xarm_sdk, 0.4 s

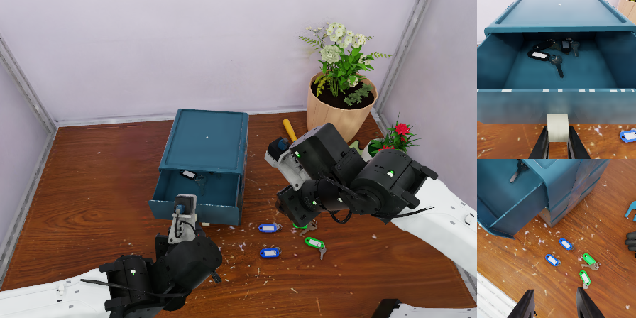R 223 -121 247, 46 33 -83, 58 -82 0, 37. L 225 71 174, 89 -15 -43, -17 -99 -1, 19. Camera -115 4 776, 65 -6 -76, -9 -100 0
right.set_servo_cartesian([222.5, -121.0, 246.6, -180.0, -34.4, 35.2])
right.set_gripper_position(343)
left.set_servo_cartesian([224.6, 71.4, 173.5, -178.6, -64.6, -10.9])
left.set_gripper_position(175)

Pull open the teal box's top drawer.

right.set_servo_cartesian([222.7, -121.2, 246.5, -180.0, -34.4, 35.2])
right.set_gripper_position(346)
left.set_servo_cartesian([165.8, 88.3, 174.7, -177.8, -64.6, -12.4])
left.set_gripper_position(0)
